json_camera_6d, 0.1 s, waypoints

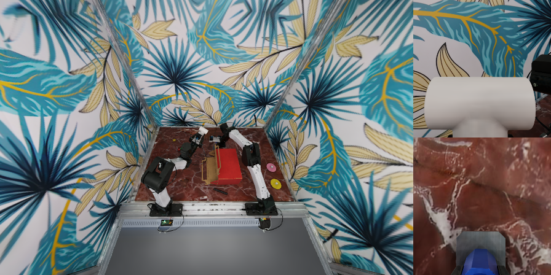R 87 77 1031, -47 54 70, 2 -78 62, 25. L -36 -28 839, 47 -77 43, 85 52 0, 35. Camera 890, 2 -63 -78
{"right": {"position": [0.087, 0.077, 1.031], "rotation": [-0.881, -0.305, -0.361, 0.016, -0.783, 0.622], "gripper": 0.025}, "left": {"position": [-0.036, -0.028, 0.839], "rotation": [0.226, -0.363, -0.904, 0.851, 0.525, 0.002], "gripper": 0.035}}

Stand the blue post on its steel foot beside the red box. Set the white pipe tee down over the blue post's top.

{"right": {"position": [0.086, 0.079, 1.027], "rotation": [-0.877, -0.307, -0.369, 0.010, -0.781, 0.624], "gripper": 0.000}, "left": {"position": [-0.037, -0.039, 0.828], "rotation": [0.211, -0.330, -0.920, 0.861, 0.508, 0.015], "gripper": 0.000}}
